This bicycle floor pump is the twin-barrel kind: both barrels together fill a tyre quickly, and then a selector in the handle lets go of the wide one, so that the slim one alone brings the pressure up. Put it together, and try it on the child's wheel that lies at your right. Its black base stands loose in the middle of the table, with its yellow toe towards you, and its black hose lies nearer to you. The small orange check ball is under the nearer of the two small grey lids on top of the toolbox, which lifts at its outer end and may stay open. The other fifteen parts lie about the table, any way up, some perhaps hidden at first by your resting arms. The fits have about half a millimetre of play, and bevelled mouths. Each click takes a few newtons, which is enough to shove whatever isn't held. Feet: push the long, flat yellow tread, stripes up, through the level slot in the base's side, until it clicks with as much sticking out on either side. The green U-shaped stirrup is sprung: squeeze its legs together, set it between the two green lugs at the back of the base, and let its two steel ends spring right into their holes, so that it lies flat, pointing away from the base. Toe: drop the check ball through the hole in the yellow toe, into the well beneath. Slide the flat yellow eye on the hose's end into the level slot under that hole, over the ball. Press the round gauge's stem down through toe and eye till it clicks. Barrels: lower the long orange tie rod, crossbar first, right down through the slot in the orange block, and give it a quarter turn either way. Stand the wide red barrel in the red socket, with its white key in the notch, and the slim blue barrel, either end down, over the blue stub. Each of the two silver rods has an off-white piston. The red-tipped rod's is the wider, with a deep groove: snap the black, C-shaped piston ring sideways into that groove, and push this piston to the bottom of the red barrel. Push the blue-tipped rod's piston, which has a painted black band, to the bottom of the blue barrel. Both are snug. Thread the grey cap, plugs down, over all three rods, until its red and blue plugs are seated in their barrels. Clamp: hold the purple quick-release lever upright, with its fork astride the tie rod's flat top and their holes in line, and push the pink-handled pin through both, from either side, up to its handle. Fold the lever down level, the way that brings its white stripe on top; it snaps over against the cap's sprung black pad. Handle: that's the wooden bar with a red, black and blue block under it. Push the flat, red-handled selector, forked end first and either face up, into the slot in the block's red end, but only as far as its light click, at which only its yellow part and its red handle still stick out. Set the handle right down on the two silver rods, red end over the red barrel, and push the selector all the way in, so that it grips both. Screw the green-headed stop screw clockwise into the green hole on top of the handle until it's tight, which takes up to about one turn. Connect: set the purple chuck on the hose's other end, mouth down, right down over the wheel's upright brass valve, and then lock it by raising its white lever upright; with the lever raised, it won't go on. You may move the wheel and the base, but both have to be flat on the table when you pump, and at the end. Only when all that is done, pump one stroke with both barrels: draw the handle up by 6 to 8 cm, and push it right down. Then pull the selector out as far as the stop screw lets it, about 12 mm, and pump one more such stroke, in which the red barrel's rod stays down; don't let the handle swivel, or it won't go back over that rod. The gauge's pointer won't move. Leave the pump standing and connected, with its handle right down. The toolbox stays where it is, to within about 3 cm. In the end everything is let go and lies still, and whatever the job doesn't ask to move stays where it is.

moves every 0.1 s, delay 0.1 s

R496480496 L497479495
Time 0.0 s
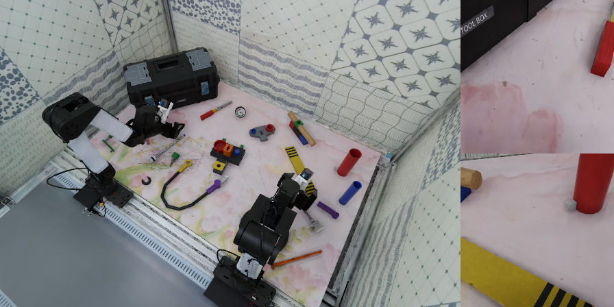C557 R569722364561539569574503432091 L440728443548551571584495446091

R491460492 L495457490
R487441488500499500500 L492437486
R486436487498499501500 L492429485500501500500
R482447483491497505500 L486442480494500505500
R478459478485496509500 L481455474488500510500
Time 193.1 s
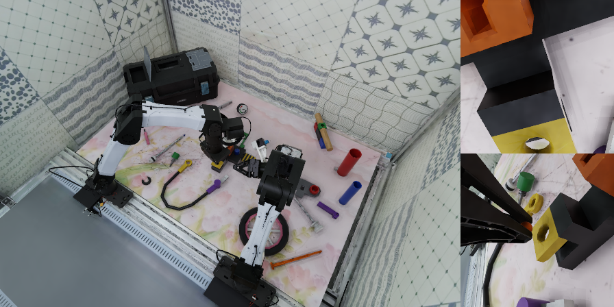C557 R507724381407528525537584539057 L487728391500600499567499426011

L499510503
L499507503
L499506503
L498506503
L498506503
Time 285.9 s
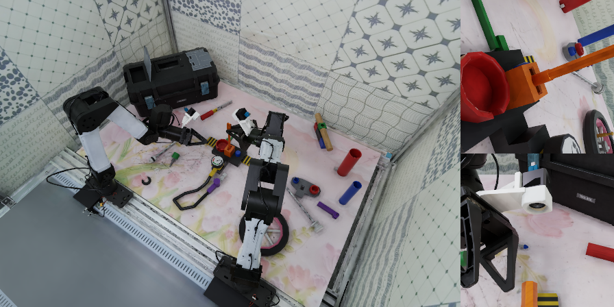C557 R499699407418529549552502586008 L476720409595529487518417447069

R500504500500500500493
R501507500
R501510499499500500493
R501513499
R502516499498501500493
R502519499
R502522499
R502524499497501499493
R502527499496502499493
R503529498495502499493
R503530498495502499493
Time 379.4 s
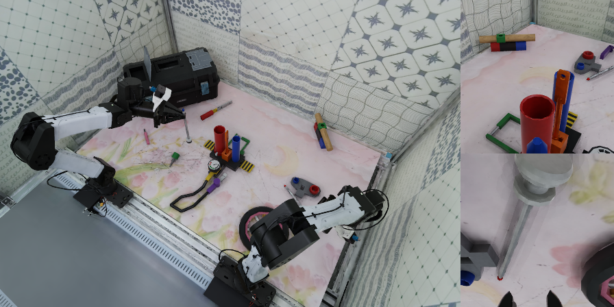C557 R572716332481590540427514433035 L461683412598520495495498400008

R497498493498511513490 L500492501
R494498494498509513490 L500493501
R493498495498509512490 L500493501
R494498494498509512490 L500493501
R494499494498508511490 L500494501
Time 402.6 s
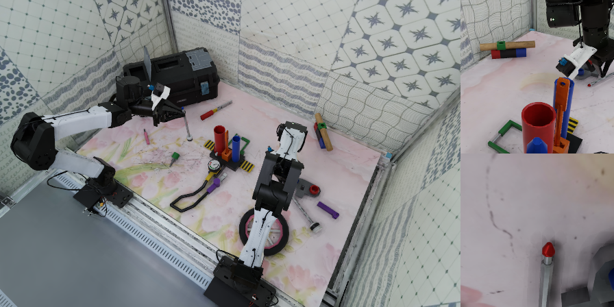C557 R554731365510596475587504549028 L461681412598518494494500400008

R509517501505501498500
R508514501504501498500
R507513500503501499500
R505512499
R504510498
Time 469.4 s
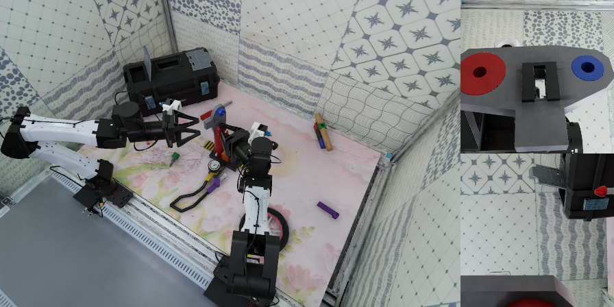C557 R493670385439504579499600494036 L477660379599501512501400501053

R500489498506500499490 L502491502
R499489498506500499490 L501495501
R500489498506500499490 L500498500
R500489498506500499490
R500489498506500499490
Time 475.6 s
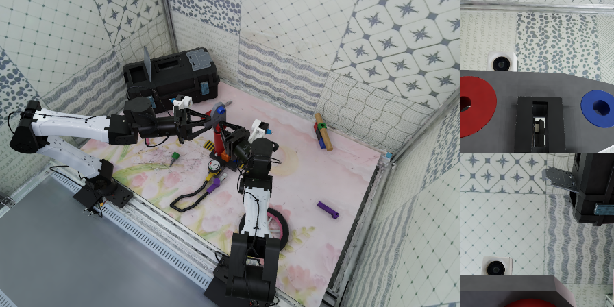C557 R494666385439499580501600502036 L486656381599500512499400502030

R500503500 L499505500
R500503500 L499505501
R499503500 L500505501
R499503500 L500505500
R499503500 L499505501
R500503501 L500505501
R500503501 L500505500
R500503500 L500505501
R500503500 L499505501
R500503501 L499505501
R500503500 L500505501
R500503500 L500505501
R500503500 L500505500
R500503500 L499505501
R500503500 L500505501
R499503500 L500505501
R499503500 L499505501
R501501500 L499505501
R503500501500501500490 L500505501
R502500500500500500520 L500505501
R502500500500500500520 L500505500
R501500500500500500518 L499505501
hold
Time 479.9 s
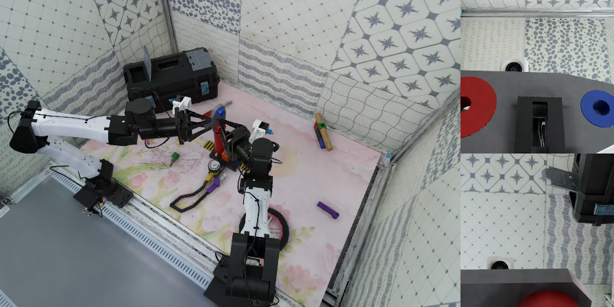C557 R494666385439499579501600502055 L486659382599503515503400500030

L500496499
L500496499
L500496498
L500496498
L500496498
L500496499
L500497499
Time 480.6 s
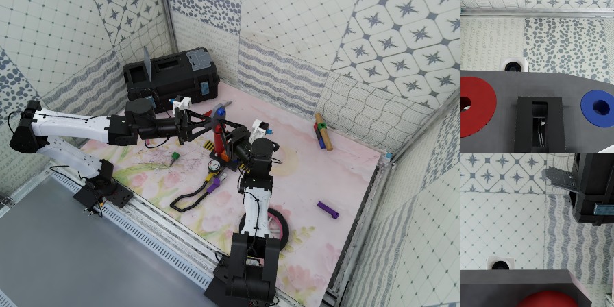C557 R494666385439499579501600501055 L486659381599503515503400501030

R509500489 L500497499
R519500477 L500497499
R528505469500503495500 L500500499505500504490
R529510468500505491500 L500503500510498510490
R517513478499503492500 L500503501510498509490
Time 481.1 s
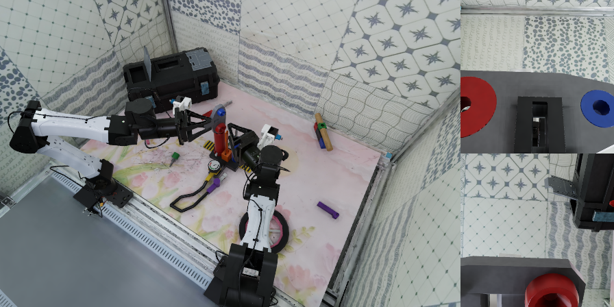C557 R503664377444498583504600505055 L486660381599506514506400499030

R514523487496505488500 L501501501513497512490
R516529493495507484500 L501502503515496514490
R521532494494510480500 L501504504518495518490
R526531494495513477500 L501508505520494520490
R527532495494513475479 L500513506521494522490
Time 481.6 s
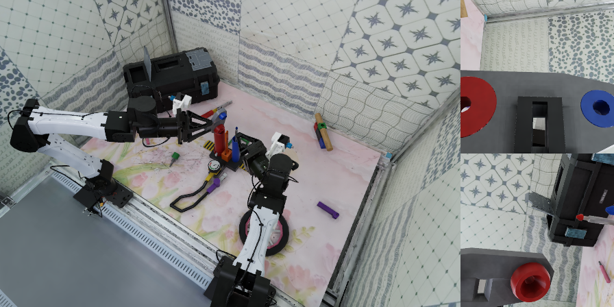C557 R510669373453508588523597504055 L486660380597517517520403485030

R527532495493512474479 L499517507521494523490
R528531495491511473488 L498517508521493523490
R528527494491509472500 L497515508521493523490
R528523494490508471500 L497514508521493523490
R528520493490506471500 L496513509522493523490
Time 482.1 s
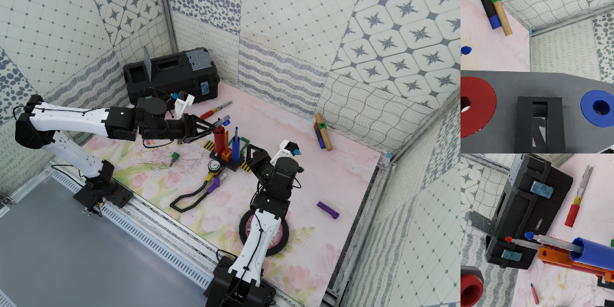C557 R520679371470527592551585491034 L487664380590535526543416467030

R527521493489505471500 L495513510522493523490
R527522492487503471500 L494513510522493523490
R527524492486502472500 L493512511522493523490
R528525492484501472500 L493512511523493523490
R527526492483499473500 L492511511523493523490
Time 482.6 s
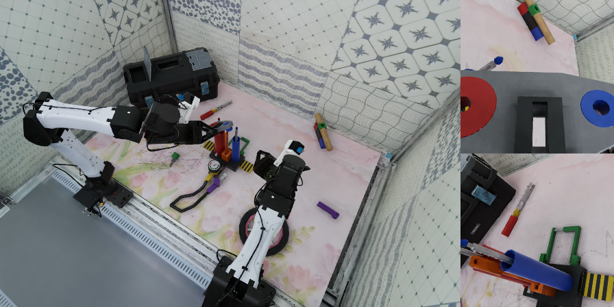C557 R530684368487544589576562480034 L487668381579548539561437453030

R526525491482498474500 L492511511523493523490
R526524491481497475500 L491510511523493524490
R525523490481496475500 L491509511523493524490
R525523489480494476500 L490509511524493524490
R525523488479494476500 L489509512524493524490
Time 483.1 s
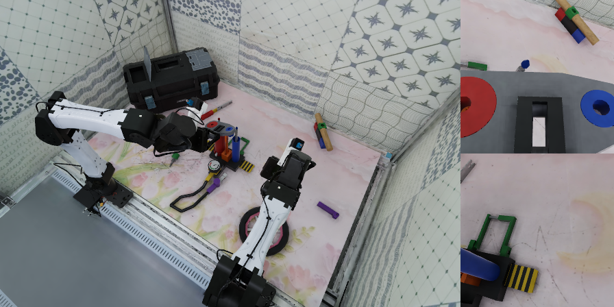C557 R539691367500562579591532474034 L488672381565555552575464445030

R525522488479492478500 L488508512524493524490
R524522488478491479500 L488507513525493524490
R524521488477490480500 L488503512520494519490
R523521487477489481500 L487499511515495514490
R522521486476488482500 L488496510511496509490
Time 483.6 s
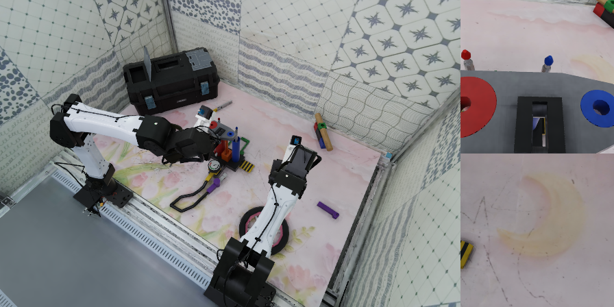C557 R548697365511576564598502480034 L488676382552556564582489443030

R521521486476488483500 L490493509510497506490
R521521486475487484500 L491494508509497506490
R521521485475486485500 L492495507508497505490
R521520485474485487500 L492495507508497505490
R520520484474485488500 L493495506508498505490
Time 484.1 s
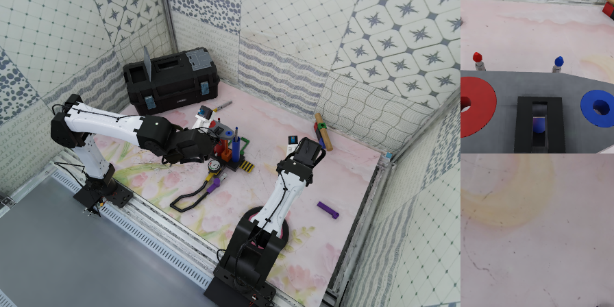C557 R556703363520587546598479498034 L487676382551556566582491444030

R519519484474484489500 L493495506508498505490
R518519483473484490500 L493495506508498505490
R518519483473483492500 L493495506507498505490
R518519483472483493500 L493495506507498505490
R517519481472482494500 L494495506507498504490
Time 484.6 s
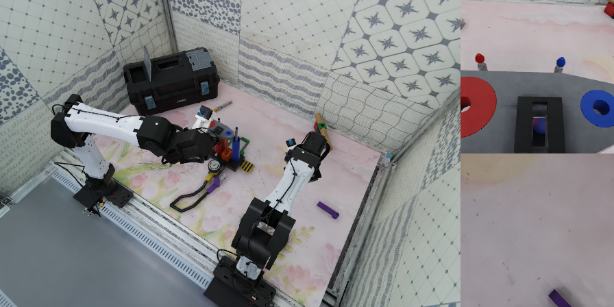C557 R565709362526593527592468523034 L487676382550556566582493444030

R516519481472482495500 L495496505506498504490
R516518480471481496500 L495496505506498503490
R516518480471481498500 L495497505505498503490
R515518480471481499500 L495497505505498503490
R514518479471481500500 L496497504505498503490
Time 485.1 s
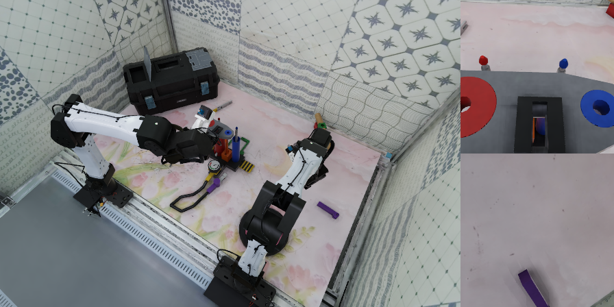C557 R573714360530595508582470549034 L486675383550555567583494444030

R508514481476486501500 L496497504505498503490
R506513481477487502500 L495497505505498503490
R505511481478487503500 L495497505505498503490
R506512482479488504500 L496497505505498503490
R502511482482491504500 L496497505505498503490
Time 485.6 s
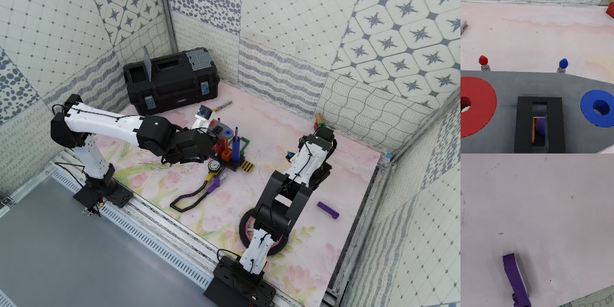C557 R578717359532595495572479567034 L486675383550555567583494444030

R501510482483492504500 L496497504505498503490
R500509482483492504500 L495497505505498503490
R502510484482491504500 L495497505505498503490
R502511483481491505500 L495497505505498503490
R501511482482492505500 L495497505505498503490
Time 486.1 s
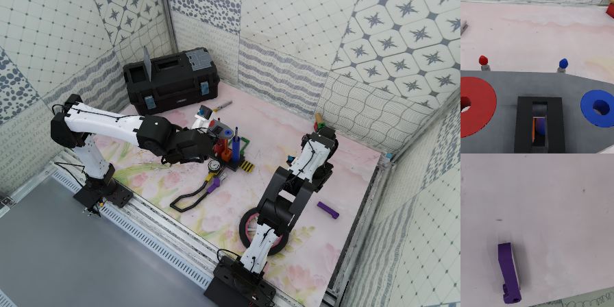C557 R580719358533594488565486575034 L486675383550555567583494444030

R499509482485494505500 L496497504505498503490
R496506483487496504500 L496497504505498503490
R495505485489498504500 L498498502504499502490
R495505486490499504500 L499499502503499502490
R494505486490499504500
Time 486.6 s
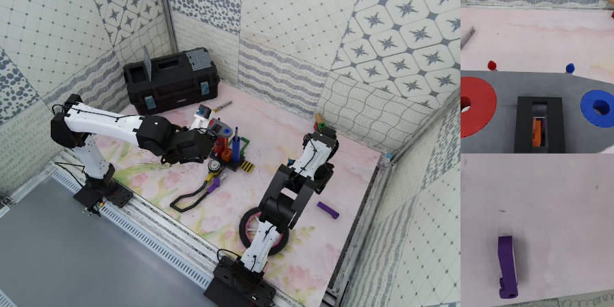C557 R582720357534593485562490578034 L486674383548554569583496445030

R494506486490499505500
R494507486490499505500
R494507487491499505500
R494507486491499505500
R494507486491499505500
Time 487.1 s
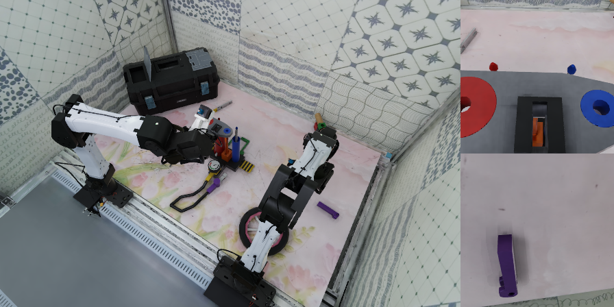C557 R582720357534593484562491578034 L486674384547553570584498445030

R494507486491499505500
R493507487491499505500
R493507487491499505500
R494506488492500504500
R495504489493500503500
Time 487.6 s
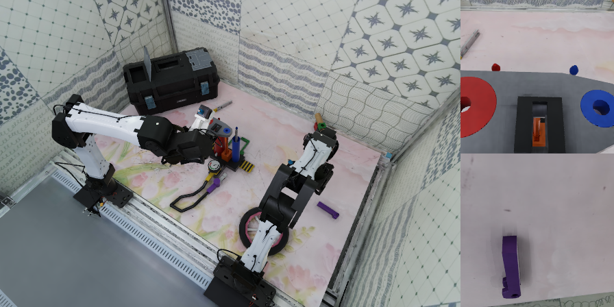C557 R581720356533593483562493579034 L485674384547553571584499445030

R495503489493500503500
R495503490493500503500
R495503490493500503500
R495503490493500503500
R495504490493500503500
R495504490493500503500
R495504490493500503500
R495504490493500503500
R495504490493500503500
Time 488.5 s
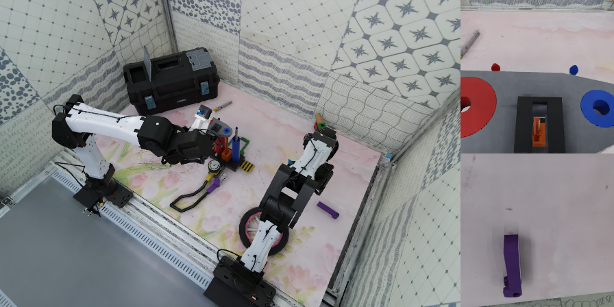C557 R581720356533593482562494579034 L485674384547553571584499445030

R495504491494500503500
R496502493496500502500
R498500496
R499499498
R499499498
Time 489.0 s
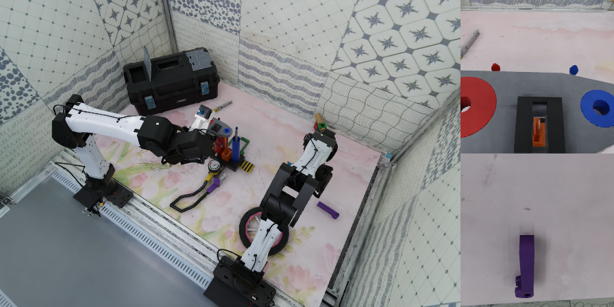C557 R580721354531592477562499579034 L485674384547553571584499445030

hold
R502509497 L505501509
R505519494 L511502519
R507528492 L516503526499500498490
R509535490 L520504529
R510534493 L522506525498502497490
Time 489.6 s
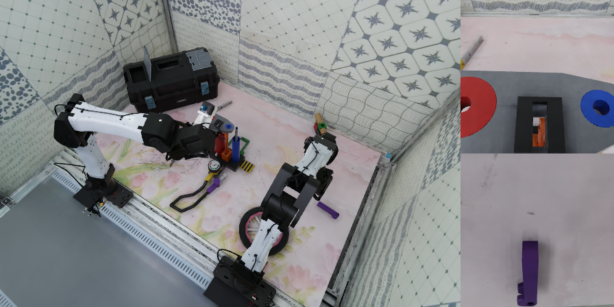C557 R582727351530592476562500578034 L488674391545552572585500447030

R510531496501498500500 L523508521498504498490
R509527497 L519511513497504498490
R508524497 L513514507497504498490
R506521498 L509516501497503498490
R505519498 L506519499497503499490
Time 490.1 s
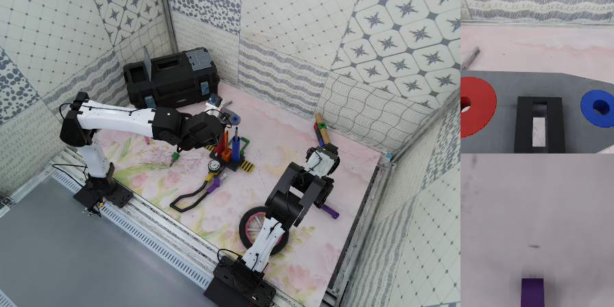C557 R585736349530592476562500579034 L493677397546552572584499446030

R502514499 L505518499497502498490
R500510498 L505518499498502498490
R499507498 L504518500498502498490
R498506498 L504516500498502498490
R498506497 L504513500497502498490
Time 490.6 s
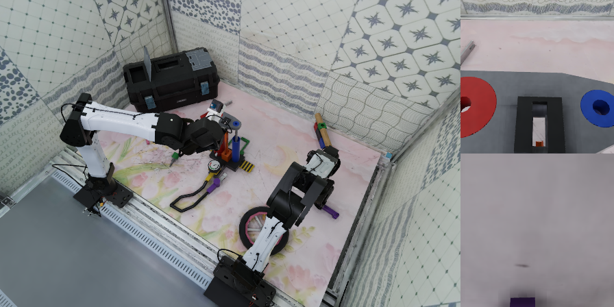C557 R586738350531592477561499579034 L493682397547552572584500445030

R498506497 L504512500497501498490
R498506497 L503513500497501498490
R497506497 L502514500497501498490
R497506497 L502513500497501499490
R497506497 L502510500497501498490
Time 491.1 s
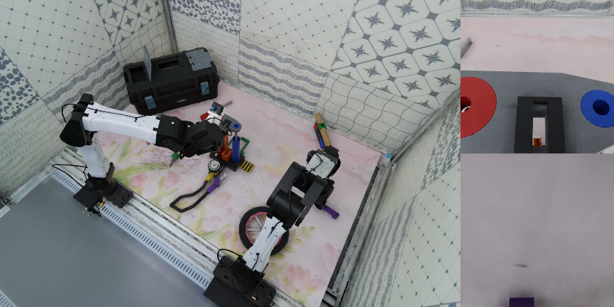C557 R586738350531592477561499579034 L493685396547552571584500445030

R498506497 L503507500497501498490
R498506497 L502508501497501498490
R498505497 L502508500497501499490
R498505497 L502508500497501499490
R498505497 L502508501
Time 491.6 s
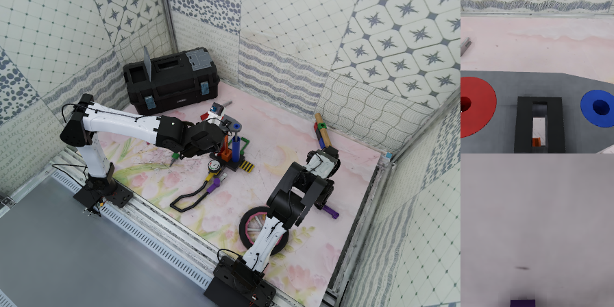C557 R586739350531592477561499579034 L494685396547551571584499445030

R498504497 L501508501
R498504498 L501508500
R498504498 L502508500497501499490
R498504498 L501508501
R498504498 L501508500
R498504498 L502508501
R498503498 L501508501
R499502499 L501508500497501499490
L502508500497501499490
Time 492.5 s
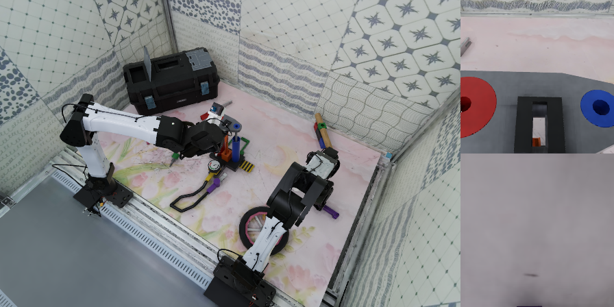C557 R586739349531592477561500579034 L494685396547551571584499445030

L502508500497501499490
L501508501
L501508500
L502508500497501499490
L502508501
L501508501
L501508500
L502508500497501499490
L502508500497501499490
R499501500500500501466 L502512500497501499490
R499501500500500501466 L502516500497501499490
R499500500500500500486 L501520500497501499490
R499500500500500500489 L501522500497501499490
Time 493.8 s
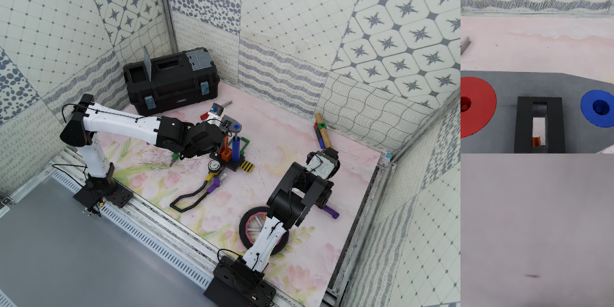C557 R586740349531592477561500579011 L493686396547552571584499445030

R499500500500500500489 L502521501497501499490
R500500500500500500489 L503519501497501498490
L503518501497501498490
L503517501497501498490
L503517501497501498490
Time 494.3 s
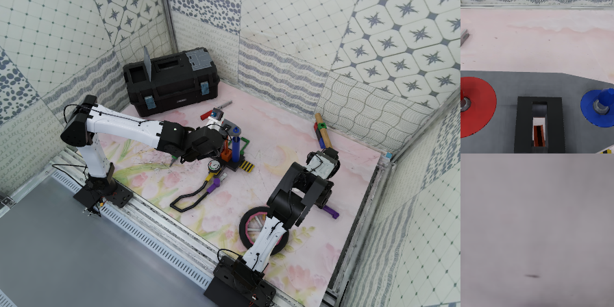C557 R586740349531592477561500579011 L493691396547552571584499445030

L503517501497501498490
L502517501497501499490
L502517501497501499490
L502514501497501499490
L501512500497501499490
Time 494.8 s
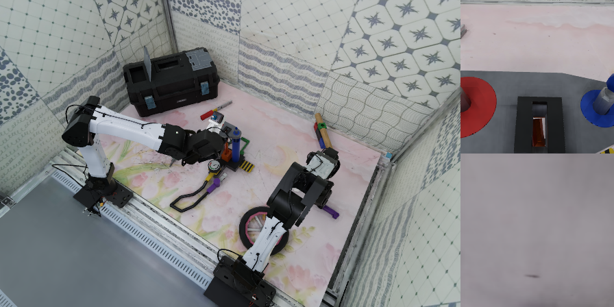C557 R586740349531592477561500579012 L493694396547552571584499445030

L501510500498501499490
L501509500497501499490
L501509501497501499490
L501508501497501499490
L501508500498501499490
L501508500498501499490
L501508501497501499490
L501509501
L501509501
L501509500
L501509500
L501509501
L501509500
L501509500
L501508500
L501508501498501499490
L501509501
L501509501
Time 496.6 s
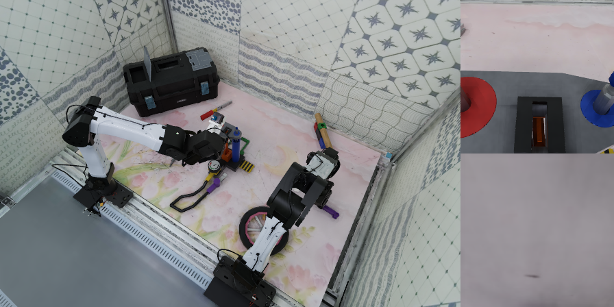C557 R586740349531592477561500579012 L494695396548551571584498445030

L500509500
L500508501
L500508501
L500508500
L500508501
L500511501
L500515501
L500518500497502500490
